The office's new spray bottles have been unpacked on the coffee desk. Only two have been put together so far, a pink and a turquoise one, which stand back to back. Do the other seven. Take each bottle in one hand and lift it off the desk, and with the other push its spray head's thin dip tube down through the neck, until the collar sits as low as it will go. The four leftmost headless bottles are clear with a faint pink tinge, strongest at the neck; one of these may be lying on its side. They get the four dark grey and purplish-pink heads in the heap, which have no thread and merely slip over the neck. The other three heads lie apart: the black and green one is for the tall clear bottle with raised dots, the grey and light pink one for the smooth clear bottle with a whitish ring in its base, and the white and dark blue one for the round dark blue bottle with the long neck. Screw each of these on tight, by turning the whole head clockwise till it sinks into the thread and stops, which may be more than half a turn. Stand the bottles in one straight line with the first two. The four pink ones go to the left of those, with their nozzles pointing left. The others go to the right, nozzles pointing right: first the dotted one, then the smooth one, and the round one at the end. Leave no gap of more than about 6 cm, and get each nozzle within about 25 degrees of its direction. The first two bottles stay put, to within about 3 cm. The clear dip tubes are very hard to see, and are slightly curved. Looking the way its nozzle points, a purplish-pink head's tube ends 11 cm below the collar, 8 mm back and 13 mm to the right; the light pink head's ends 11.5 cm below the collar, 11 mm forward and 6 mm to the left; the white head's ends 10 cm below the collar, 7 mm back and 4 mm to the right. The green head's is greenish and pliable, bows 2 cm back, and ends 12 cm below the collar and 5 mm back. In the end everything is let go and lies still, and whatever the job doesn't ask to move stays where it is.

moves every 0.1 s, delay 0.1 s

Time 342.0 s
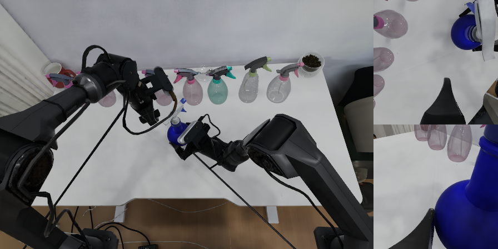C561 R478689342429543556562501578086 L461650342507599512545508411055

R533483500501507500490 L491499499503497496500
R541482502501509500490 L489499498504496496500
R533486503501507500490 L492499500503497497500
R533488504501507501490 L492499500503497497500
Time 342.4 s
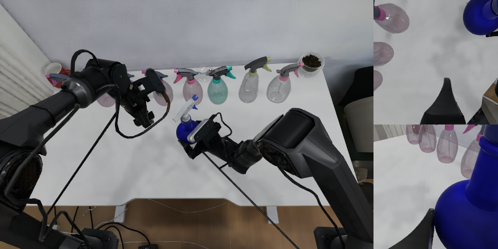C561 R487683341433543560567501574086 L457650340510599514549508413055

R537488505501508500490 L490498499503496497500
R543487506501509500490 L488498498504496496500
R534490505501507500490 L491499500504497497500
R534492506501507500490 L491499500504497497500
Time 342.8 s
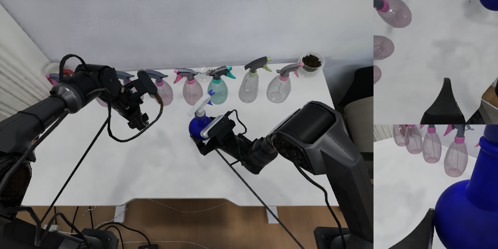C561 R499679342438543565573501569086 L453650339512598516553508415055

R537492507501508500490 L490499500504496497500
R543491508501509500490 L488498499504496497500
R534493506501507500490 L491499500503497497500
R534494506501506500490 L491499500503497497500
